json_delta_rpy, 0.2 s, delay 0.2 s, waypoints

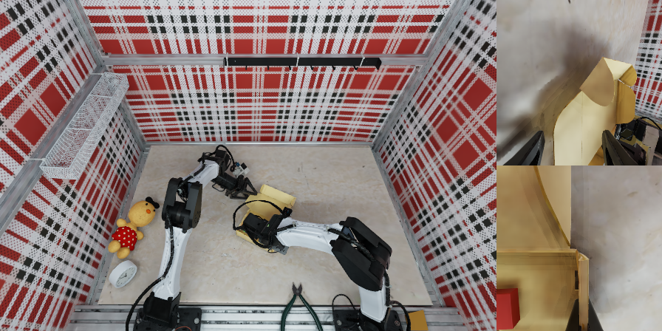R 256 -48 27, 36 -21 -91, -47 -88 2, 5. L 439 56 43, -17 -80 -57, -14 -55 82, 56. Camera -96 57 911, 62 1 -78, 1 -100 0

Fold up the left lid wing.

{"right": {"position": {"x": -0.8, "y": 0.4, "z": 0.8}, "rotation": {"roll": -0.6, "pitch": 0.5, "yaw": 0.2}, "grip": 0.00}, "left": {"position": {"x": -2.2, "y": -3.8, "z": 2.5}, "rotation": {"roll": 0.1, "pitch": 0.2, "yaw": -0.5}, "grip": 0.14}}
